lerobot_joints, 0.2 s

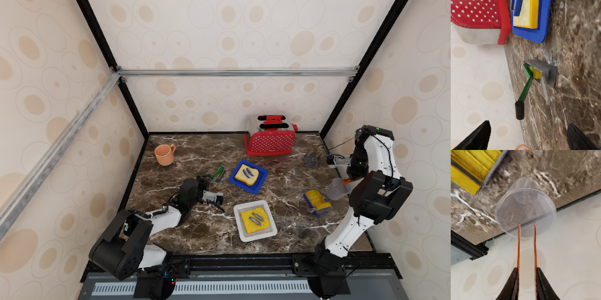R joints -24 110 106 -87 15 -84, 302 -497 180, -13 -23 -96, 86 -51 0, 19. L joints -25 79 22 29 0 91, 328 144 98, 79 -39 -47, -42 21 -88, 78. Camera -121 66 879, 64 -1 -77, -1 -100 0
{"right_j1.pos": -24.3, "right_j2.pos": 109.7, "right_j3.pos": 106.0, "right_j4.pos": -87.1, "right_j5.pos": 15.4, "right_j6.pos": -84.2, "right_grip.pos": 20, "left_j1.pos": -25.3, "left_j2.pos": 78.7, "left_j3.pos": 21.6, "left_j4.pos": 28.9, "left_j5.pos": 0.4, "left_j6.pos": 90.9, "left_grip.pos": 83}

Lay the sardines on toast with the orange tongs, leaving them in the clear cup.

{"right_j1.pos": -24.3, "right_j2.pos": 109.7, "right_j3.pos": 105.2, "right_j4.pos": -86.6, "right_j5.pos": 15.4, "right_j6.pos": -84.0, "right_grip.pos": 21, "left_j1.pos": -25.3, "left_j2.pos": 78.7, "left_j3.pos": 21.6, "left_j4.pos": 28.9, "left_j5.pos": 0.4, "left_j6.pos": 90.9, "left_grip.pos": 83}
